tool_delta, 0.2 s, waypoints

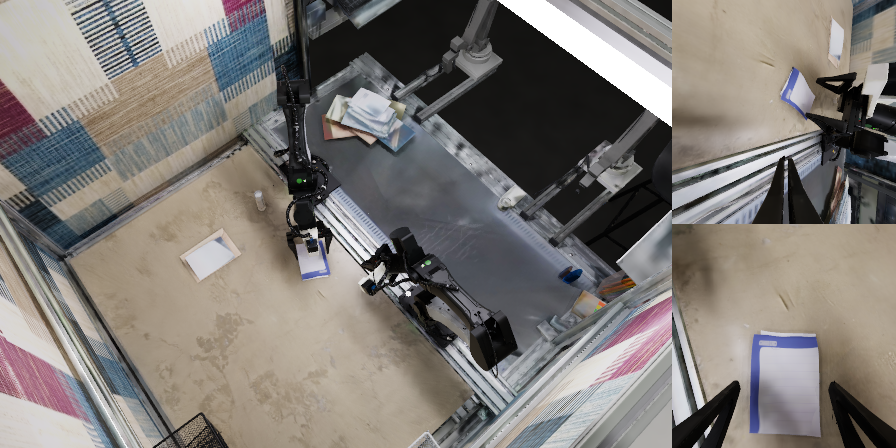R -77 1447 625, 13 78 -62, -98 0 -21, 92. L 87 1395 565, -72 66 23, -48 -71 52, 4. Camera 1491, 0 89 45, 100 0 0

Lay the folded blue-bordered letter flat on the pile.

R493502514500502500501 L500500500500500500499
